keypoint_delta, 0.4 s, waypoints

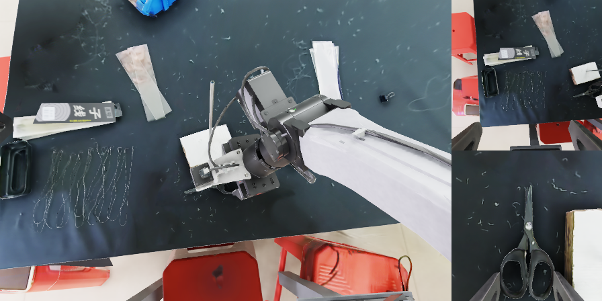R 24 529 116, -41 91 -11, -33 -4 94, 55. L -261 252 104, -1 89 45, 100 -2 4, 92. Camera 555, 2 95 31, 100 -2 0

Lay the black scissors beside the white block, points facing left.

R504511496489496527515503451 L500500500
